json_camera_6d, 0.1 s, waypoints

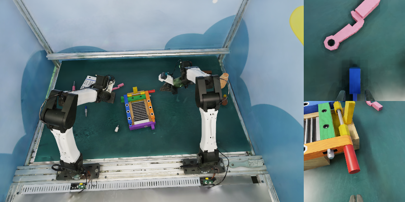R 61 -71 1095, -82 31 48, 2 -83 56, 0. L -246 -26 1107, 14 3 99, 96 23 -14, 21. Camera 946, 0 -54 -84
{"right": {"position": [0.061, -0.071, 1.095], "rotation": [-0.568, -0.472, -0.674, 0.021, -0.827, 0.562], "gripper": 0.000}, "left": {"position": [-0.246, -0.026, 1.107], "rotation": [0.228, -0.974, -0.002, 0.963, 0.226, -0.145], "gripper": 0.021}}

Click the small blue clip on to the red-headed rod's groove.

{"right": {"position": [0.061, -0.071, 1.095], "rotation": [-0.571, -0.479, -0.667, 0.025, -0.822, 0.568], "gripper": 0.000}, "left": {"position": [-0.249, -0.017, 1.109], "rotation": [0.234, -0.972, 0.016, 0.962, 0.229, -0.149], "gripper": 0.021}}
